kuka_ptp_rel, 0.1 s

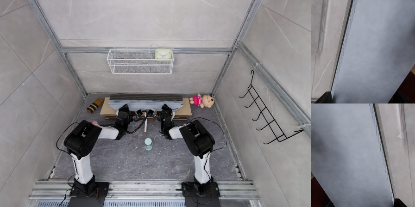R joints 31 114 52 47 29 -65, 481 -119 119, 97 0 -23, 22 -29 93, 67. L joints -27 111 50 47 -26 67, 482 141 118, 97 -1 -24, -23 -29 -93, 68. Camera -125 -53 888, 65 -1 -76, 0 -100 0

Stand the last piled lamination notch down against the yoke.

R: PTP_REL {A1 -0.05, A2 0.14, A3 0.11, A4 0.05, A5 -0.08, A6 -0.25}
R: GRIP(64.3)
L: PTP_REL {A1 0.07, A2 0.18, A3 0.11, A4 0.06, A5 0.03, A6 0.08}
L: GRIP(64.3)
